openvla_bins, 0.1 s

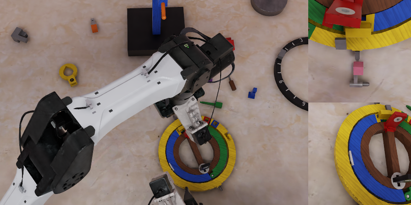R 55 194 762, -1 -45 90, 90 -40 -19, 31. L 36 -1 832, -10 23 97, -86 47 -20, 25. Camera 845, 0 -39 -92

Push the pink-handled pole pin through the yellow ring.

128 128 128 128 128 128 83 128 128 128 128 128 128 70
